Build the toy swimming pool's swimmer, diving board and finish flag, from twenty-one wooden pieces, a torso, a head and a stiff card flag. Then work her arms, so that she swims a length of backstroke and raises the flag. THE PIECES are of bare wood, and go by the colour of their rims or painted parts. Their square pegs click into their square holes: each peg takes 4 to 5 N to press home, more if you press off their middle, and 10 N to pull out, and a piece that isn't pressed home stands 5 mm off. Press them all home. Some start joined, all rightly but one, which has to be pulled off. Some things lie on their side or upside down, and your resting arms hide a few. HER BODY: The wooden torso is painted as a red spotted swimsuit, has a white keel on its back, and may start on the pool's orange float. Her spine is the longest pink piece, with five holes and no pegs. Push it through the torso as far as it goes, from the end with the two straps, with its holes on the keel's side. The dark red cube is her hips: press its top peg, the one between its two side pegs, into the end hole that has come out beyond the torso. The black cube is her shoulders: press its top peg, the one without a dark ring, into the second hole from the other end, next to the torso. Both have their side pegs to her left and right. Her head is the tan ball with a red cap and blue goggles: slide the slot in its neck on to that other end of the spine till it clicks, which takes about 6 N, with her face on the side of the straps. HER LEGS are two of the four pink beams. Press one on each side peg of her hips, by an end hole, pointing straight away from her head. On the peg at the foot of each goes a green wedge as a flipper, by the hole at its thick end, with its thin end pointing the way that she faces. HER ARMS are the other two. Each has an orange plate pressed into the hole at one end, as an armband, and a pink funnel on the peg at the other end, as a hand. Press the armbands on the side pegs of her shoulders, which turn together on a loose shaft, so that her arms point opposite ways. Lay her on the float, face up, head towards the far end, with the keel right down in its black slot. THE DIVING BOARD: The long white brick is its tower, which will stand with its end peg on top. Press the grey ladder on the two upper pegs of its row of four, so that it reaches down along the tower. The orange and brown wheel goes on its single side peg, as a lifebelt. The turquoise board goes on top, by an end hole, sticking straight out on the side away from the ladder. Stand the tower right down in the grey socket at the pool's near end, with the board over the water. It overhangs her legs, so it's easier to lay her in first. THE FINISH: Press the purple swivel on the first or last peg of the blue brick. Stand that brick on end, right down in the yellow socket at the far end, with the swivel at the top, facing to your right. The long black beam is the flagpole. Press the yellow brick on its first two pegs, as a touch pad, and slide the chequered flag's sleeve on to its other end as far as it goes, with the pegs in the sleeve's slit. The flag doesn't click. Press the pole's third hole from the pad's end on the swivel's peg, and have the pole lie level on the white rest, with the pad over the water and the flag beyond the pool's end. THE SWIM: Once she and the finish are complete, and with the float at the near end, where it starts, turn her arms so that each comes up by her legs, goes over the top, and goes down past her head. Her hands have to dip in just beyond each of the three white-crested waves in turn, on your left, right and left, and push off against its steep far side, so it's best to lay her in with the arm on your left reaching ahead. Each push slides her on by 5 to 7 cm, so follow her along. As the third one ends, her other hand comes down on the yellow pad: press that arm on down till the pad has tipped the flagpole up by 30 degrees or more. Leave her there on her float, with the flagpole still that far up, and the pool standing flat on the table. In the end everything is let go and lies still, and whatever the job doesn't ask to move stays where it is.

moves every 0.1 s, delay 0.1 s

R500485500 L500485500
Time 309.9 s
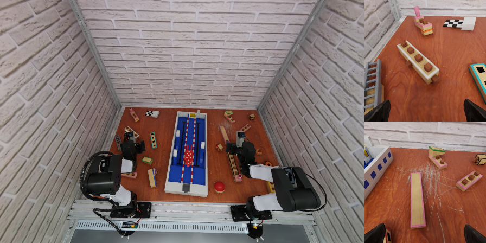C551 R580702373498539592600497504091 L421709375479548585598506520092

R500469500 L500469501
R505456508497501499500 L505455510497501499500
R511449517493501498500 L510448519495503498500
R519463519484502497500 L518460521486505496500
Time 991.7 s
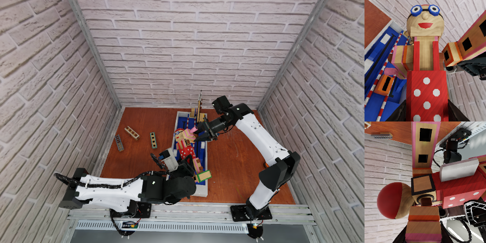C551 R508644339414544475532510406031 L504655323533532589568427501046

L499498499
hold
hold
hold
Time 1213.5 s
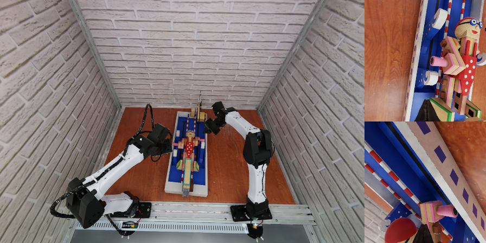C551 R532701386450586510562544435000 L480680347527587541594468508000

R497492488496497502500
R497492488496497503500
R497492489496497503500
R497493489497498503500
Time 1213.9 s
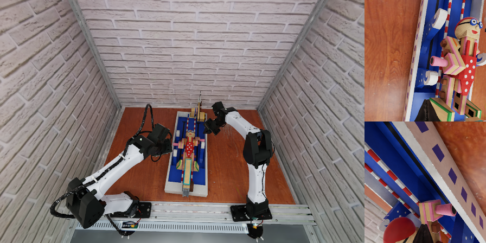C551 R532701385450586509563544435000 L480680347527587541594468508000

R497493489497498502500
R497493490497498502500
R497493490497498502500
R497493490497498502500
R497493490497498502500
R497493490497498503500
R497493490497498502500
R497493492498498502500
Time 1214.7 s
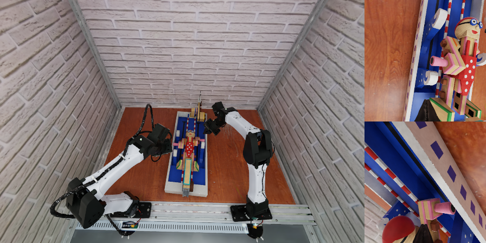C551 R532700384449586508563543435000 L480680347527587541594468508000

R498493494
R498493495
R498493496
R498493496
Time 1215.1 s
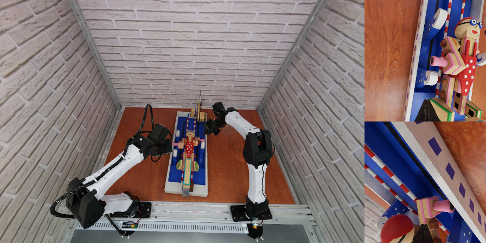C551 R532701384449586507563542435000 L480680347527587541594468508000

R498493496
R498493496
R498493496
R498493496
R510487490505495497500 L506503500498500503500
R522482483511491492500 L512507499496500507500
R538476475518487486500 L516510499494500511500
R550473472524484481500 L515513497492499514500
R556475474528482478500 L510513496493497515500
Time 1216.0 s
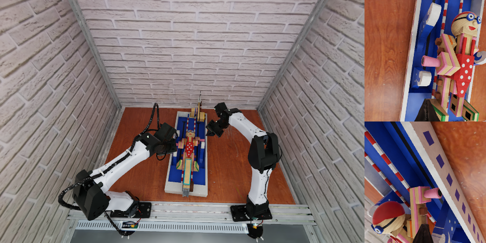C551 R538694375455589512573544448000 L487682348522591536596474507000

R560478478529481477500 L506513495493497515500
R561481481529481475500 L502512494494497514500
R560482482529481475500 L500510495494497513500
R558482482529481475500 L499509495495497512500
